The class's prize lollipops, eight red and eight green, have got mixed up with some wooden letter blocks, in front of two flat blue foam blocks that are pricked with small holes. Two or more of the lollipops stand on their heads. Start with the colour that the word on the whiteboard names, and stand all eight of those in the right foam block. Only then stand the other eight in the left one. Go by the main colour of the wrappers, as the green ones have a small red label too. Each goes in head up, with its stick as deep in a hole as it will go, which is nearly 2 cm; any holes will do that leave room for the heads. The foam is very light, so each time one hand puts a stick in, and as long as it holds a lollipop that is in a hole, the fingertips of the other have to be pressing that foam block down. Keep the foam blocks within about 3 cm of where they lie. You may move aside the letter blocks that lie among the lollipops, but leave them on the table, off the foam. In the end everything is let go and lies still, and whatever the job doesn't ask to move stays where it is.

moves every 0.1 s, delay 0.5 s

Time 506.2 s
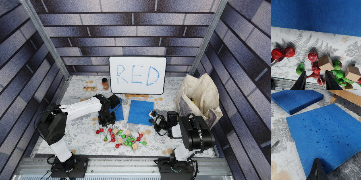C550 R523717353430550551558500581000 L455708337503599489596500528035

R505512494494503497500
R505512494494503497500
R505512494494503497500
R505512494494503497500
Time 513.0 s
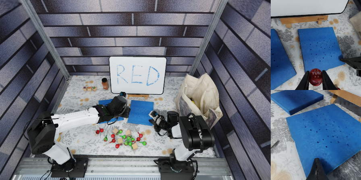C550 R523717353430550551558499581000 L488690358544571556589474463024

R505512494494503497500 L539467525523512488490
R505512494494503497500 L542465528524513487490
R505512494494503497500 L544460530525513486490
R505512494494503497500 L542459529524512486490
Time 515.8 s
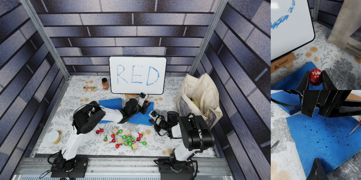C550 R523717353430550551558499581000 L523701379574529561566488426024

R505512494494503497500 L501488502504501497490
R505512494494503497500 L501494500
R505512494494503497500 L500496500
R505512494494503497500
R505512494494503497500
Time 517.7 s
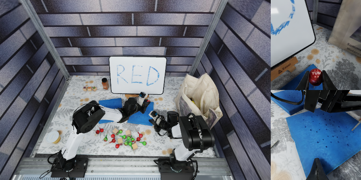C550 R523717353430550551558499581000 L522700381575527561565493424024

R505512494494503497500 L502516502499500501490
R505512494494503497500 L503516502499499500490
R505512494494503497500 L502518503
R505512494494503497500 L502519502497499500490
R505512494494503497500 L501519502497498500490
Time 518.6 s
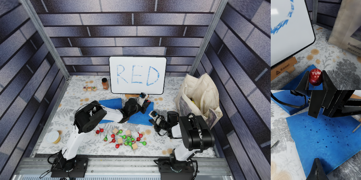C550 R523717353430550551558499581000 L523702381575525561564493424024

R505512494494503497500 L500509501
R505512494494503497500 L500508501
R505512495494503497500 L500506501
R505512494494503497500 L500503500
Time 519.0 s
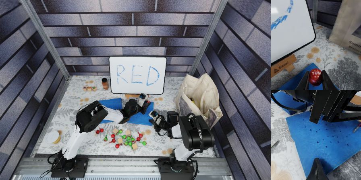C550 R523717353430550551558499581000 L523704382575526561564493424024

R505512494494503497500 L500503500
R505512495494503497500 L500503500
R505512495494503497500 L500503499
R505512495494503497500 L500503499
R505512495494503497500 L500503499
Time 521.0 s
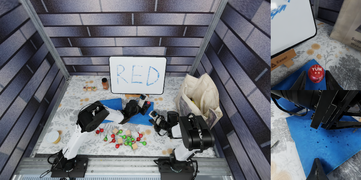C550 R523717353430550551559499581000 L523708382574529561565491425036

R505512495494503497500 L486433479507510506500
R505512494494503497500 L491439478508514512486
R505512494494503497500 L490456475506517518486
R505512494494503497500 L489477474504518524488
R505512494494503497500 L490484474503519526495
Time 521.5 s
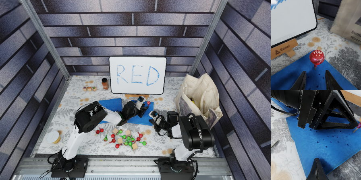C550 R523717353430550551559499581000 L517709377573533560565492425036

R505512494494503497500 L490483475504519526500
R505512494494503497500 L490480474505519525500
R505512495494503497500 L489481472505520524500
R505512494494503497500 L489484470504520524500
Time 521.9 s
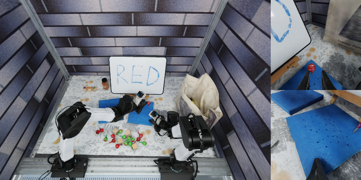C550 R523717353430550551559499581000 L516688372577534554556504417021

R505512494494503497500 L487488469504520525500
R505512494494503497500 L488491467504521525500
R505512494494503497500 L488493465504522524500
R505512494494503497500 L488495465504521524500
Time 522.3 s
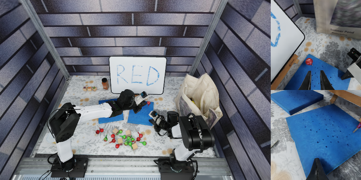C550 R523717353430550551559499581000 L514683367575550543539519410018

R505512494494503497500 L487500466504521524500
R505512494494503497500 L486505468504520525500
R505512494494503497500 L485514470503520526500
R505512494494503497500 L485521471503519527500
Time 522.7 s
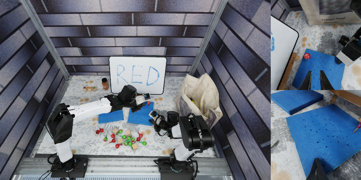C550 R523717353430550551559499581000 L512680361568565534518530406018

R505512494494503497500 L484528471503519528500
R505512494494503497500 L484529471503519528500
R505512494494503497500 L484529472503519527500
R505512494494503497500 L484528474504519526500
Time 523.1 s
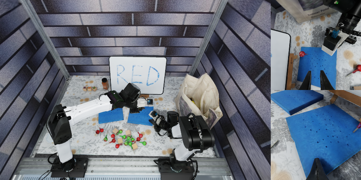C550 R523717353430550551559499581000 L511677353559576526493537407018

R505512494494503497500 L483531475504519526500
R505512494494503497500 L483532475504519526500
R505512494494503497500 L484535476504519526500
R505512494494503497500 L484535477504517525500
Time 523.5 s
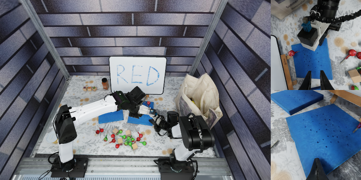C550 R523717353430550551559499581000 L509683346544588520468536412018

R505512494494503497500 L485525483503513519500
R505512494494503497500 L486521487502511516500
R505512494494503497500 L487518490502509513500
R505512494494503497500 L488519489501508513500
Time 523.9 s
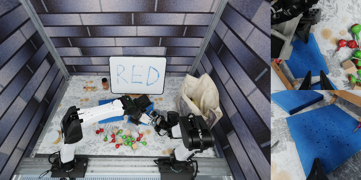C550 R523717353430550551559499581000 L507692339526595519445530422018

R505512494494503497500 L488520488500508513500
R505512495494503497500 L488519488500507512500
R505512494494503497500 L488514490499505510500
R505512494494503497500 L488512491499504509500
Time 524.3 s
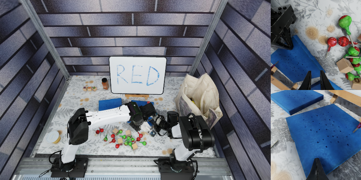C550 R523717353430550551559499581000 L506700335513597520431523431018

R505512494494503497500 L488513490499504509500
R505512494494503497500 L487515489499504509500
R505512494494503497500 L487516489499505510500
R505512494494503497500 L487515490498504509500
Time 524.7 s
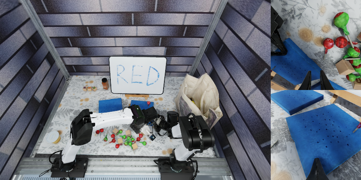C550 R523717353430550551559499581000 L506704333507597522426520436018

R505512494494503497500 L488513492498503508500
R505512494494503497500 L488510492498502507500
R505512494494503497500 L488508492498502506500
R505512495494503497500 L488508492498502506500
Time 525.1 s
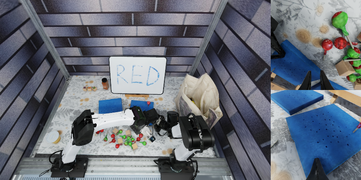C550 R523717353430550551559499581000 L505706332505597523424518438018

R505512495494503497500 L489508492498502506500
R505512494494503497500 L491505493498501505500
R505512494494503497500 L493503496499501504500
R505512494494503497500 L494503497499500503500
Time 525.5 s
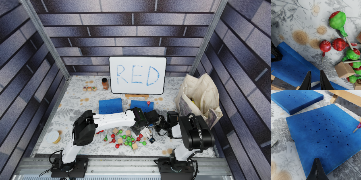C550 R523717353430550551559499581000 L505708332503597523422517439018

R505512494494503497500 L496502499
R505512494494503497500 L498502499
R505512494494503497500
R505512494494503497500
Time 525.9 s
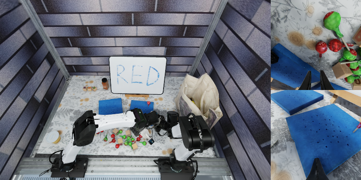C550 R523717353430550551559499581000 L504709331501598522421514440018

R505512494494503497500
R505512494494503497500
R505512494494503497500 L501509500
R505512494494503497500 L500517500
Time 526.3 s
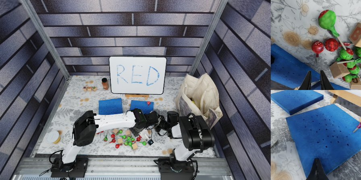C550 R523717353430550551559499581000 L503709330499598521421512440018

R505512494494503497500 L501518500
R505512494494503497500 L504517501
R505512494494503497500 L507513503501500497500
R505512494494503497500 L507511504501500496500
R505512494494503497500 L507510504501500497500
R505512494494503497500 L506509504
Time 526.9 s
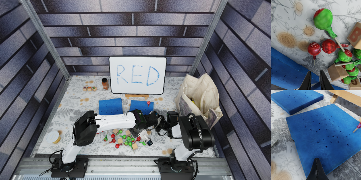C550 R523717353430550551559499581000 L501713329496598521420510440018

R505512494494503497500 L506508504
R505512494494503497500 L505508504
R505512494494503497500 L504508504
R505512494494503497500 L504506504
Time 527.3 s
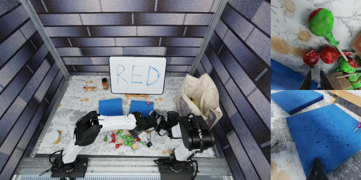C550 R523717353430550551559499581000 L501717329496598520420509440018

R505512494494503497500 L503505504
R505512494494503497500 L503502504
R505512494494503497500 L504500504
R505512494494503497500 L503500504
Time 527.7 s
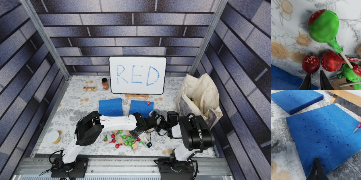C550 R523717353430550551559499581000 L501720330497598521420510440018

R505512494494503497500 L503500504
R505512494494503497500 L502500503
R505512494494503497500 L502500501500500499483
R505512494494503497500 L501500501500500499483
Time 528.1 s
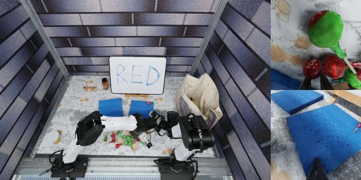C550 R523717353430550551559499581000 L501721330497598521420510440018

R505512494494503497500 L500500500500500500495
R505512494494503497500
R505512494494503497500
R505512494494503497500
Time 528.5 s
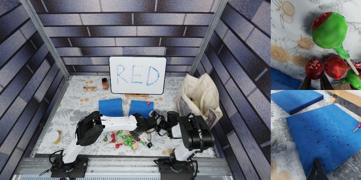C550 R523717353430550551559499581000 L502721330498598521420511441012

R505512494494503497500
R505512494494503497500
R505512494494503497500
R505512494494503497500
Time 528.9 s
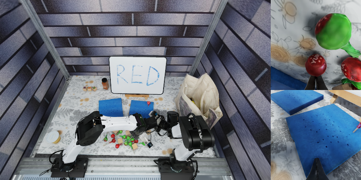C550 R523717353430550551559499581000 L503722330499598522420512441005

R505512495494503497500
R505512494494503497500
R505512494494503497500
R505512494494503497500
R505512494494503497500
R505512494494503497500
R505512494494503497500
R505512494494503497500
R505512494494503497500
R505512494494503497500 L500494500
R505512494494503497500 L500488500
R505512494494503497500 L501472500500499498497
R505512494494503497500 L502457501500497495497
R505512494494503497500 L505450502500493488497
R505512494494503497500 L506445503499488481497
R505512494494503497500 L507446505499484476497
R505512494494503497500 L506453505498482474497
R505512494494503497500 L508462506497481473497
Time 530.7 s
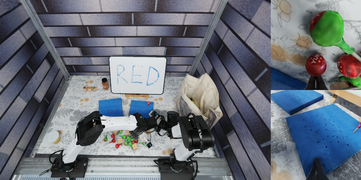C550 R523717353430550551559499581000 L502720330496598521420510441005

R505512494494503497500 L511465506497481472497
R505512494494503497500 L514465509497481470497
R505512494494503497500 L516462510498481469497
R505512494494503497500 L517460512498480468497
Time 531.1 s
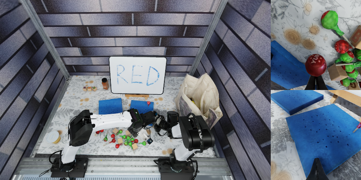C550 R523717353430550551559499581000 L501708330506598520427518434005

R505512494494503497500 L518459514499480467497
R505512494494503497500 L519459515499481467497
R505512494494503497500 L519459517499481467497
R505512494494503497500 L519459519499481466497
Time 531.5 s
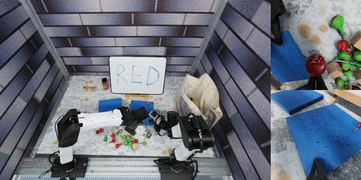C550 R523717353430550551559499581000 L500703331521596519445528422005

R505512494494503497500 L518459520500481466497
R505512494494503497500 L518458522500481466497
R505512494494503497500 L519457524500481465497
R505512494494503497500 L519456527501481464497
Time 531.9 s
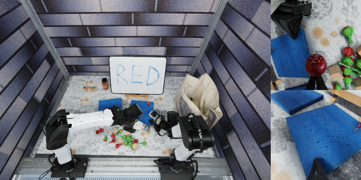C550 R523717353430550551559499581000 L500698333538590522467535412005

R505512494494503497500 L518456528501481464497
R505512494494503497500 L518456530502481464497
R505512494494503497500 L518455532502481464497
R505512494494503497500 L517456536502481464497
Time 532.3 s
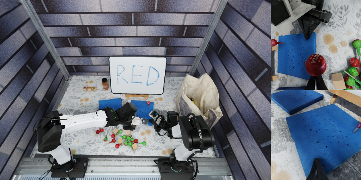C550 R523717353430550551559499581000 L501694337552581528492537407005

R505512494494503497500 L515458539503480464497
R505512494494503497500 L514465544503480464497
R505512494494503497500 L514474547502480465497
R505512494494503497500 L512482551502482468497
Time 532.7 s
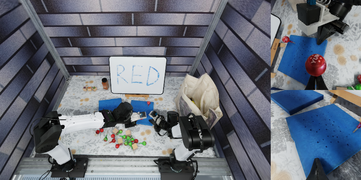C550 R523717353430550551559499581000 L503693343563569536517533407005

R505512494494503497500 L511482553503483470497
R505512494494503497500 L510478547504486473497
R505512494494503497500 L510478546506488475497
R505512494494503497500 L512477547507490477497
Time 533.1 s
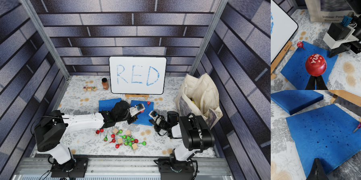C550 R523717353430550551559499581000 L505689353570553547541524412005

R505512494494503497500 L513477547508492478497
R505512494494503497500 L511484539508494481497
R505512494494503497500 L510486529508496484497
R505512494494503497500 L510483520508498486497
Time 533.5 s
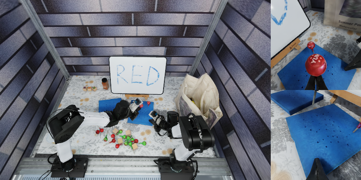C550 R523717353430550551559499581000 L506697365570545556557512419005

R505512494494503497500 L510480515508499487497
R505512494494503497500 L509478513508499488497
R505512494494503497500 L509479512508499488497
R505512494494503497500 L508480511507499489497
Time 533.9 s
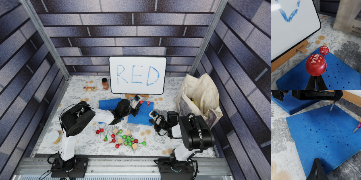C550 R523717353430550551559499581000 L507703376569538562565507424005

R505512495494503497500 L507480511507499490497
R505512494494503497500 L507478511507499490497
R505512494494503497500 L507478511507499490497
R505512494494503497500 L507478510507499490497
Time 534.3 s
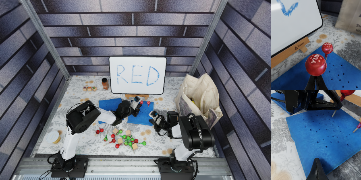C550 R523717353430550551559499581000 L508708378569536563566506425005

R505512494494503497500 L506479510507499491497
R505512494494503497500 L505481509506499492497
R505512494494503497500 L505481509505499492497
R505512495494503497500 L504481508505499493497
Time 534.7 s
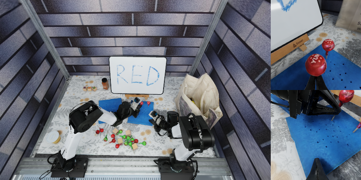C550 R523717353430550551559499581000 L509711378569535563566505425005

R505512494494503497500 L504481508505499493497
R505512494494503497500 L504481508505499493497
R505512494494503497500 L504481508505499493497
R505512494494503497500 L504481508505499493497
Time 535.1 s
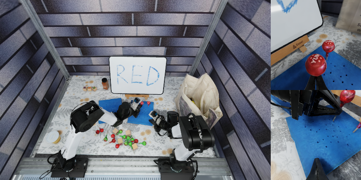C550 R523717353430550551559499581000 L509711379570533564566505425005

R505512494494503497500 L504481507504499493497
R505512494494503497500 L503483506504500494497
R505512494494503497500 L502487504503500496497
R505512494494503497500 L501493502
R505512494494503497500 L501497500
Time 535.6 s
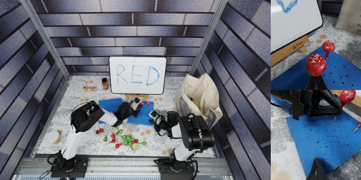C550 R523717353430550551559499581000 L509711379570532564566505425005

R505512494494503497500
R505512494494503497500
R505512494494503497500
R505512494494503497500 L504501502496499497497
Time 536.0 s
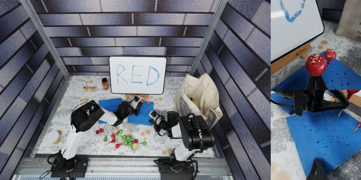C550 R523717353430550551559499581000 L510707381571526566567504426005

R505512494494503497500 L507501505493498494497
R505512494494503497500 L505506504492498496497
R505512494494503497500 L501516500492499501497
R505512494494503497500 L496525496491499505497
R505512494494503497500 L495529495491499508497
R505512494494503497500 L495527495492500507497
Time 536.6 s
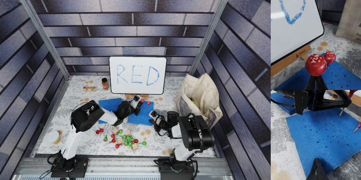C550 R523717353430550551559499581000 L511705382572524566567502426005

R505512494494503497500 L495524495493500507497
R505512494494503497500 L496520496495500506497
R505512494494503497500 L496518496495500505497
R505512494494503497500 L497516497497500503497
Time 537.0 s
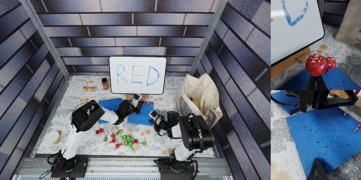C550 R523717353430550551559499581000 L512705383572525565568496427005

R505512494494503497500 L498516498498500502497
R505512494494503497500 L498517498499500501497
R505512494494503497500 L499515499500500500497
R505512494494503497500 L499512500502500498497
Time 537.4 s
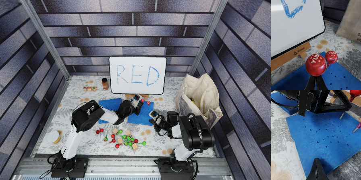C550 R523717353430550551559499581000 L512708382571530564568496427005

R505512494494503497500 L499513499502500498497
R505512494494503497500 L500515499504500499497
R505512494494503497500 L500516498505501501497
R505512494494503497500 L500516496505502502497
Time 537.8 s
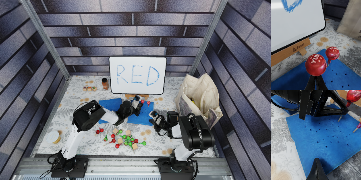C550 R523717353430550551559499581000 L511711382571530564568496427005

R505512494494503497500 L500518496504502504497
R504512494494502498500 L499518496503502505497
R504512494494502498500 L498518496501501506497
R504512493494502498500 L498518496499501506497
